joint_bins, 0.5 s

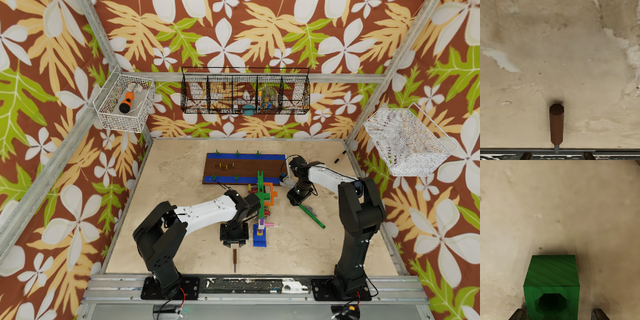R joints 16 113 77 -53 0 -24, 349 -202 13, 1 0 -100, 65 -76 0, 42. L joints -51 98 65 -65 11 -53, 137 78 58, -25 -2 -97, 4 -100 1, 34. Camera -109 64 874, 63 0 -78, 0 -100 1

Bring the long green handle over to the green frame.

128 128 128 128 128 128 117 127 131 119 139 128 127 92
